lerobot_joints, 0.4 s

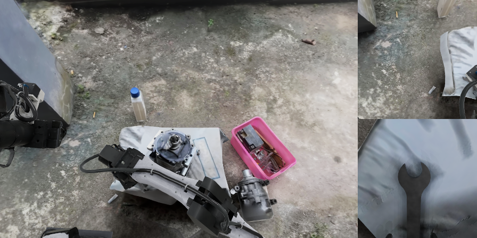R joints 64 145 129 -66 5 23, 241 154 252, 13 9 -99, 65 -76 1, 31. L joints 12 77 99 -84 6 12, 274 355 549, 49 1 -87, -1 -100 -2, 92. Camera 37 -3 1085, 49 1 -87, 6 -100 2
{"right_j1.pos": 64.0, "right_j2.pos": 145.5, "right_j3.pos": 128.6, "right_j4.pos": -65.7, "right_j5.pos": 4.8, "right_j6.pos": 23.1, "right_grip.pos": 33, "left_j1.pos": 12.2, "left_j2.pos": 76.5, "left_j3.pos": 98.9, "left_j4.pos": -84.2, "left_j5.pos": 5.6, "left_j6.pos": 12.3, "left_grip.pos": 100}

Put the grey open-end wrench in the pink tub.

{"right_j1.pos": 63.9, "right_j2.pos": 145.7, "right_j3.pos": 128.0, "right_j4.pos": -64.9, "right_j5.pos": 4.9, "right_j6.pos": 23.5, "right_grip.pos": 34, "left_j1.pos": 12.2, "left_j2.pos": 76.5, "left_j3.pos": 98.9, "left_j4.pos": -84.2, "left_j5.pos": 5.6, "left_j6.pos": 12.3, "left_grip.pos": 100}
